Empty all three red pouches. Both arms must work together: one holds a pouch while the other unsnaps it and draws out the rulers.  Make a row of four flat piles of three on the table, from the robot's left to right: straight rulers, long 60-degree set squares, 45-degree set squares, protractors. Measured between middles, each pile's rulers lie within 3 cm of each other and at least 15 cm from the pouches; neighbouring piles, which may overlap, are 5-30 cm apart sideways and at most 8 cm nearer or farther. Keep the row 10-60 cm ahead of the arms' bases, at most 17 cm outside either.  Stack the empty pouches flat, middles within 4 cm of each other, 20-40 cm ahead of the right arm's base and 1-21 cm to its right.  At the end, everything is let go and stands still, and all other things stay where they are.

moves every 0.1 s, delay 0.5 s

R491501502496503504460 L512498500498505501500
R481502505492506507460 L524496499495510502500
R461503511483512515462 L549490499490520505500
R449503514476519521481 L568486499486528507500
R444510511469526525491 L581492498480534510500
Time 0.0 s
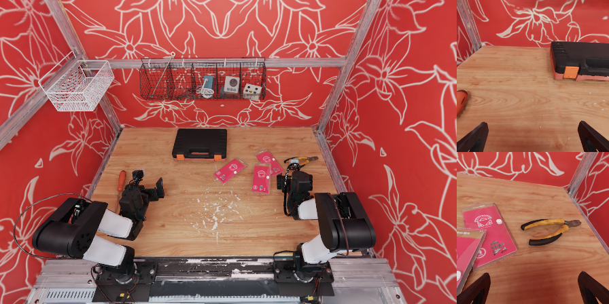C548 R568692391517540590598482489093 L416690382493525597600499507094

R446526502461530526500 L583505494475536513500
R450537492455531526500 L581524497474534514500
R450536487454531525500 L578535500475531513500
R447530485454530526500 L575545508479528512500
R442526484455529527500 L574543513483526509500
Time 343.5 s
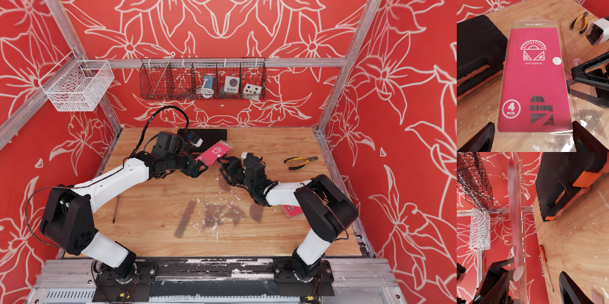C548 R490672387427524564518597485053 L471669386555567550575487435080

R507508493504499505500
R505495497503499503500
R503489499
R499487502499500499500
R495485506497499496500
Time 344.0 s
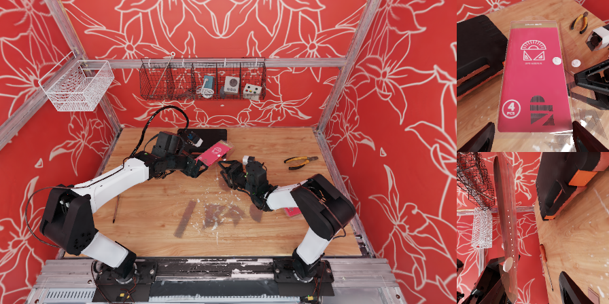C548 R491675385426520565515598487054 L471669386555567550575487435080

R494487507496499496500
R496494505496500495500
R500505500497500496500
R502509497498500496500
R502507497
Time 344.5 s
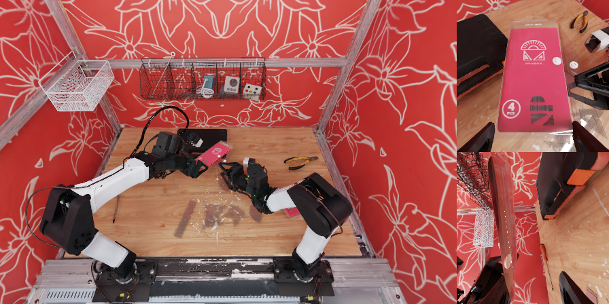C548 R491675385426518565513598488054 L471669386555567550575487435080

R502508497
R502507497
R502507496
R502506496
R502506496
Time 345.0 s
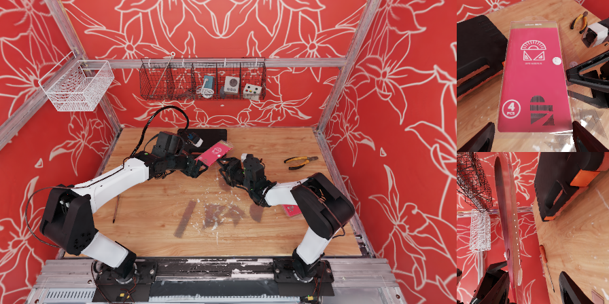C548 R489674388427523564516597483054 L471669386555567550575487435080

R502506496
R502506496
R502505497
R501502499
R501502499
R501503499
R501503499
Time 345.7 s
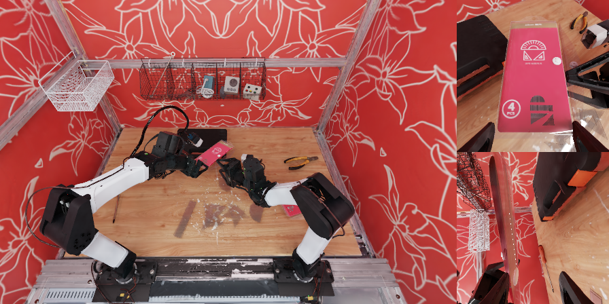C548 R489674387427524564517597483054 L471669386555567550575487435080

R500502500
R500502500
R500502500
R500502500
R500502500
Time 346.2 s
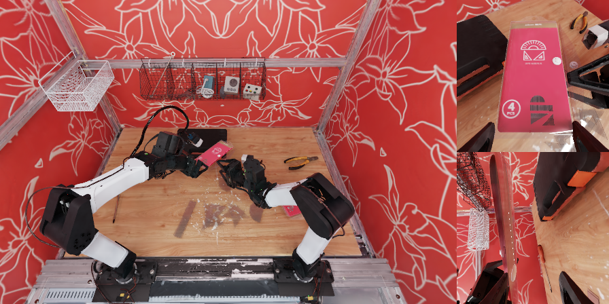C548 R490675387427523565518597485054 L471669386555567550575487435080

R500502500
R500503500
R501503499
R502503498
R504503496
R507502493
R510502491
R512500489 L501498501
R513499489 L502497502
R511498491 L502497503
R509498493 L501497503
R507494495 L501497503
R505491496 L501498502
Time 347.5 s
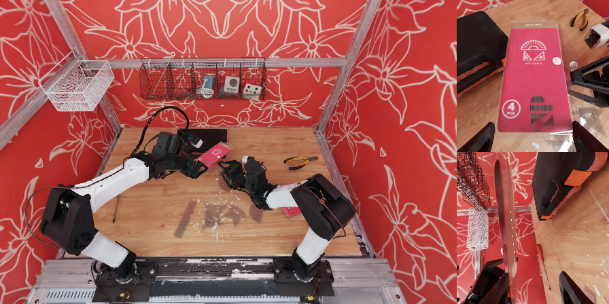C548 R491676385427523564518597485054 L471669386555568549575487435080

R508487493500499501500 L501499501
R511481491
R512476491504499505495 L498503498
R511473492507499508495 L497505497497500502490
R506477495507499508494 L498505496497500502490
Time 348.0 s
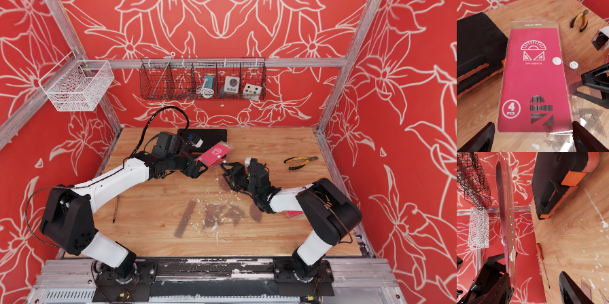C548 R493675383428524565518597484054 L471669386555567550575487435080

R502478498508499508494 L498505496497500502490
R498474502508499508494 L498506497497500502490
R497475504507499508494 L498504498
R496479504505499506494 L499503499
R496481504504500506494 L500502500
